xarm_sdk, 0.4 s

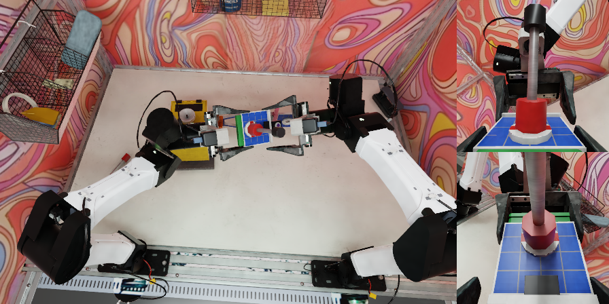R 276 -48 312, -14 98 -13, 80 18 58, 91. L 260 6 328, 11 -99 13, -78 -16 -61, 78. Camera -87 24 853, 48 3 -88, 6 -100 0
right.set_servo_cartesian([276.5, -47.6, 312.2, 102.5, -53.8, 177.7])
right.set_gripper_position(847)
left.set_servo_cartesian([260.2, 5.9, 328.5, -77.9, -51.7, 176.6])
left.set_gripper_position(725)

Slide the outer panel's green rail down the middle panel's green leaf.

right.set_servo_cartesian([279.0, -37.8, 317.9, 102.0, -51.5, 176.6])
right.set_gripper_position(849)
left.set_gripper_position(336)
